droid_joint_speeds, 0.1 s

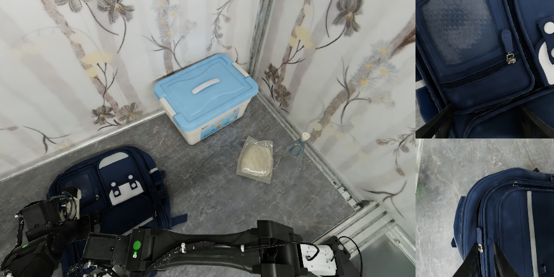R joints 60 132 117 -47 -16 -29, 243 198 109, -1 52 -85, 100 4 1, 23. L joints -3 110 70 -23 6 15, 444 266 48, 44 -13 -89, -33 -94 -3, 85. Camera 145 -9 787, 44 -24 -87, -48 -88 0

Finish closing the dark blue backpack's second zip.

[0.03, 0.19, 0.33, -0.14, 0.00, 0.05, 0.77, -0.01, 0.00, 0.00, 0.00, 0.00, -0.01, 0.12]
